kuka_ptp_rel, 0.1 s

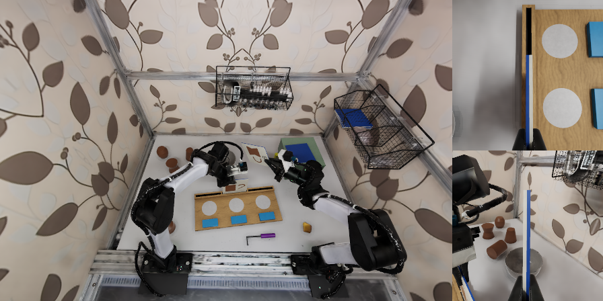R joints 12 81 34 46 -42 -6, 354 -113 247, 59 81 0, 80 -59 10, 5. L joints -31 101 79 -45 26 47, 314 34 135, 7 -54 -84, -99 -13 0, 5. Camera -124 55 898, 63 1 -77, 1 -100 -1

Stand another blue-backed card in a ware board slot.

R: GRIP(0.0)
L: PTP_REL {A1 -0.05, A2 -0.08, A3 -0.06, A4 0.00, A5 -0.02, A6 -0.05}
L: GRIP(0.0)
